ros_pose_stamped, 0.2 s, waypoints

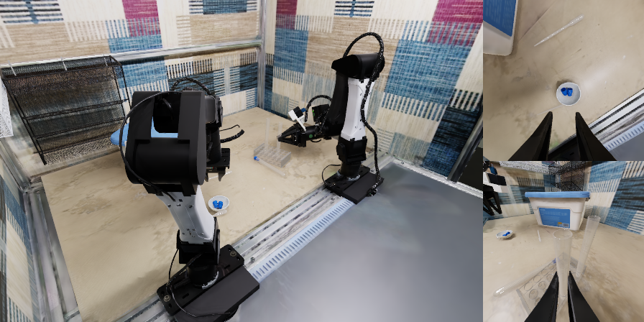R 271 -240 86, 58 80 -15, 81 -58 0, 13. L 186 141 121, 20 -16 -97, -64 -77 0, 33. Camera -327 460 564, 65 -54 -54, -64 -77 0
right_pose: {position: {x: 0.2707, y: -0.2395, z: 0.0865}, orientation: {x: -0.674, y: -0.346, z: -0.580, w: 0.299}}
right_gripper: {position: 0.0133}
left_pose: {position: {x: 0.1860, y: 0.1405, z: 0.1211}, orientation: {x: 0.932, y: -0.340, z: 0.122, w: 0.042}}
left_gripper: {position: 0.0332}

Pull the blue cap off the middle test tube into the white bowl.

right_pose: {position: {x: 0.2707, y: -0.2395, z: 0.0865}, orientation: {x: -0.679, y: -0.342, z: -0.577, w: 0.298}}
right_gripper: {position: 0.0000}
left_pose: {position: {x: 0.1844, y: 0.1418, z: 0.1291}, orientation: {x: 0.932, y: -0.338, z: 0.123, w: 0.046}}
left_gripper: {position: 0.0342}
